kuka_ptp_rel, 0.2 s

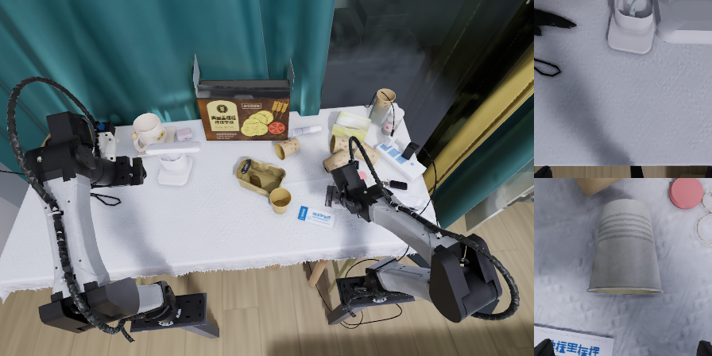R joints 20 67 37 -33 18 30, 269 -259 98, 52 -14 -85, -26 -97 1, 87. L joints 13 77 99 -84 7 11, 275 341 321, 47 -1 -88, 0 -100 1, 93. Camera -146 13 914, 53 -3 -84, -10 -100 -2

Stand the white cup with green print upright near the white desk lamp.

R: PTP_REL {A1 -1.66, A2 3.64, A3 -2.13, A4 8.42, A5 -0.90, A6 -1.88}
R: GRIP(87.5)
